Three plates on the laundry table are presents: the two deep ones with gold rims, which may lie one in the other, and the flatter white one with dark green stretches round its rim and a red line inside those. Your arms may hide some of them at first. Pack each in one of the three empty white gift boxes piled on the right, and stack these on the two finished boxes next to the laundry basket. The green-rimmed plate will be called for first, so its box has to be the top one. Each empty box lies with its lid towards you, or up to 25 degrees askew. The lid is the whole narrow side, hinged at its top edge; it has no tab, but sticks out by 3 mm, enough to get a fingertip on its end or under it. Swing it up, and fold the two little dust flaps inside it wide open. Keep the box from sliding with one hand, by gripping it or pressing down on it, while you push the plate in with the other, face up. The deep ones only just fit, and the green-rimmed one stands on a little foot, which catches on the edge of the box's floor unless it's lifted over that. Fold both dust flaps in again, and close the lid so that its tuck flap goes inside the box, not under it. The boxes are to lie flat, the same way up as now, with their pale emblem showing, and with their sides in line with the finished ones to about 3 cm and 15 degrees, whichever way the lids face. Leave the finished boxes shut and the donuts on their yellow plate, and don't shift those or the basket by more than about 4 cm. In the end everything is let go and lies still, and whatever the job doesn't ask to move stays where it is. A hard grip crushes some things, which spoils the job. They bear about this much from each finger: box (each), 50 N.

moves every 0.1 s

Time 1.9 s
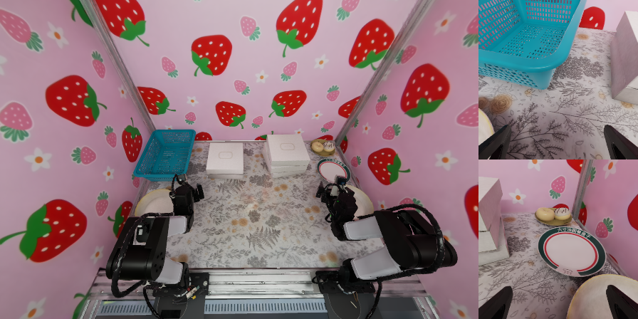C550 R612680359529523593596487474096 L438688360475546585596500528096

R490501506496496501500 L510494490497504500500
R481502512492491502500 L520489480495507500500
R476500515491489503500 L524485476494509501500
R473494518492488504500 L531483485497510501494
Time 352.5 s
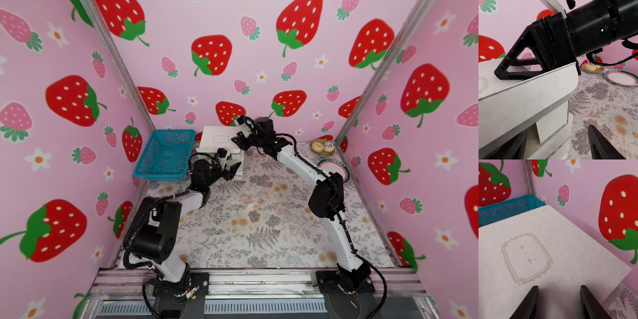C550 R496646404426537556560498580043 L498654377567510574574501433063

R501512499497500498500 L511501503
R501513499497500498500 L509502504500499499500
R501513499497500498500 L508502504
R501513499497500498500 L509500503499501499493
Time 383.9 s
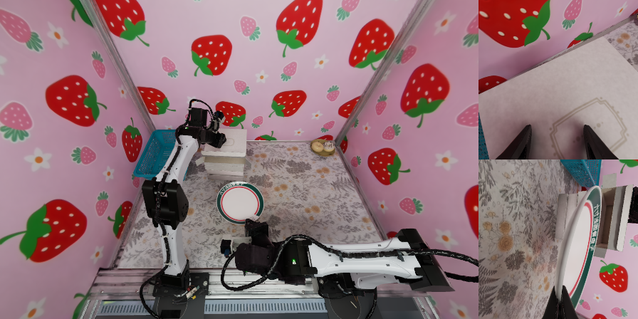C550 R508654306468551580491415551004 L479646404538568563585501448054

R460505518500488492497 L501509499497500501500
R458505521500487493497 L501509499497500501500
R457504521500486493497 L501510499497500501500
R460505519500486493497 L501510499497500501500
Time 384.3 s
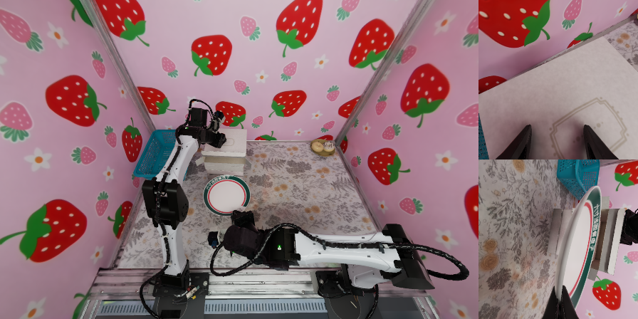C550 R496651313462551577485414549004 L479646404538568563585501448054

R468507514499488494497 L501509499497500501500
R481512515499491494497 L501509499497500501500
R489515516499494494497 L501509499497500501500
R494517519499496494497 L501509499497500501500
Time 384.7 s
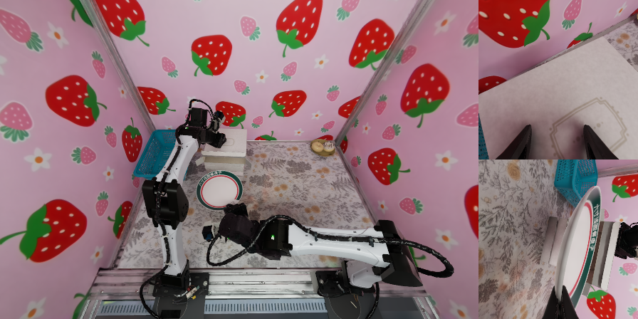C550 R492650318459551576481414547004 L479646404538568563585501448054

R494516514498496495497 L501510499497500501500
R494516511498496496497 L501510499497500501500
R493515509498497496497 L501510499497500501500
R494515510498497496497 L501509499497500501500
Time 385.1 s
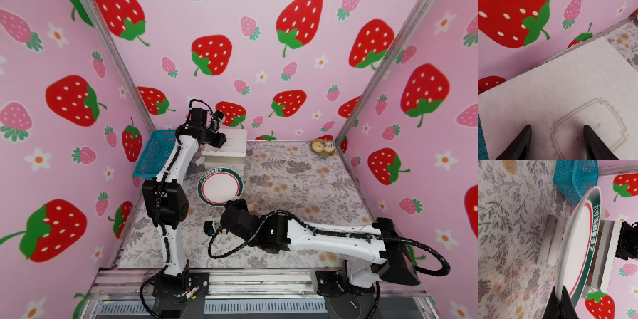C550 R492651322459551576479414547004 L479646404538568563585501448054

R495516511498498496497 L501509499497500501500
R495516511498498496497 L501509499497500501500
R494515511498498497497 L500509499497500501500
R494515509498497497497 L501509499497500501500
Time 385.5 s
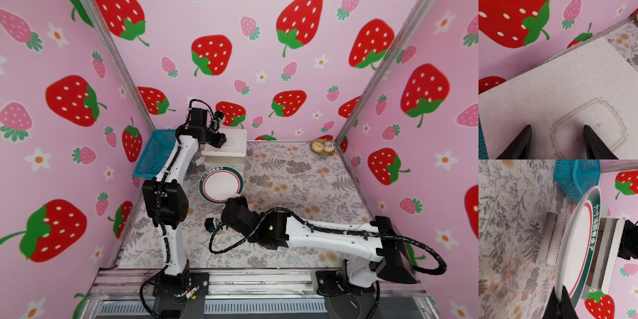C550 R493652325460551576478414547004 L479646404538568563585501448054

R493514507498497497497 L501509499497500501500
R493513504498497497497 L500509499497500501500
R493514502498497497497 L500509499497500502500
R493514502498497498497 L500509499497500502500
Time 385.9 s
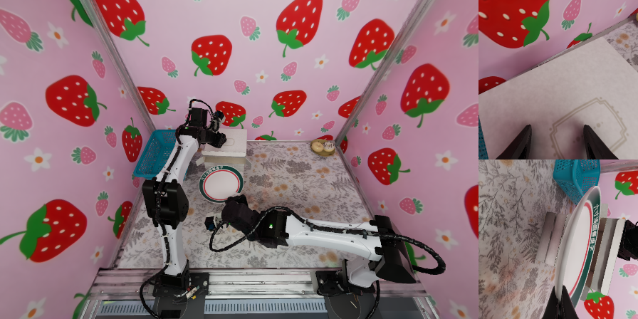C550 R493652325460551576478414546004 L479646404538567563585501447054

R493514502497498498497 L500510498497500501500
R495512502498498498497 L499510498497499501500
R497508501 L499510498497499502500
R499502500 L499510498497499502500
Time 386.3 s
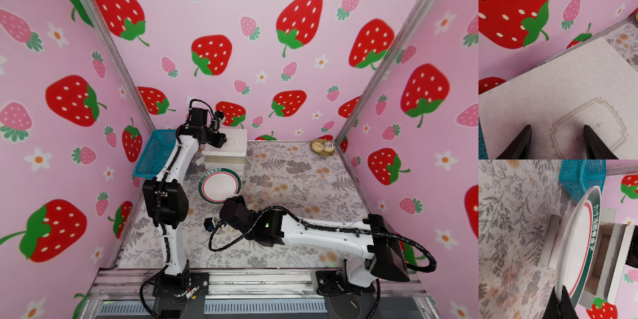C550 R491655326460554574475416548004 L480646404538567563585501447054

L499509498497499501500
L499509498497499501500
L499509498497499501500
L499509498497499501500
L499509498497499501500
R502494507502501501497 L499509498497499501500
R504489514505501502497 L499509498497499501500
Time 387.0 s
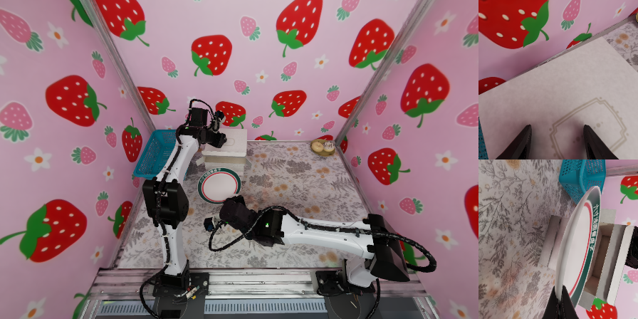C550 R491655327459553574476415547004 L480646404538567563585501447054

R503491521504500502497 L499509498497499501500
R503494523 L499509498497499501500
R502498527 L499509498497499501500
R500500530 L499509498497499501500
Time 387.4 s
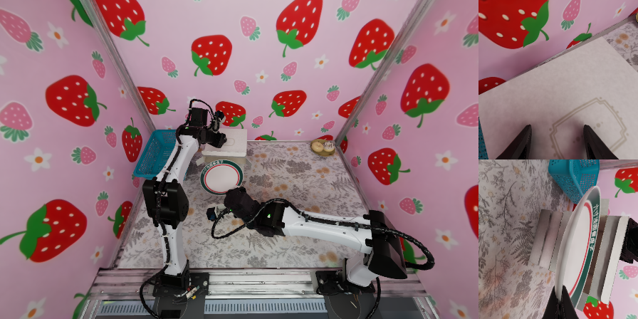C550 R493653335460550577478414545004 L480646404538567563585501447054

R498501536 L499509498497499501500
R497500540500497499497 L499509498497499501500
R497499541500497500497 L499509498497499501500
R497498541500496500497 L499509498497499501500
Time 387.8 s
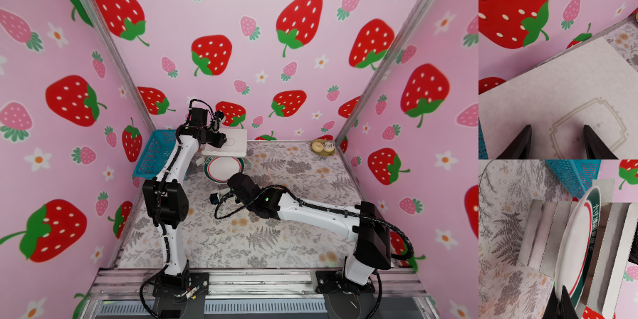C550 R494654350462551577477414546004 L480646404538567563585501447054

R496498525500496500497 L499509498497499501500
R495499525500496500497 L499509498497499501500
R495499527500497500497 L499509498497499501500
R494499522500497500497 L499510498497499501500
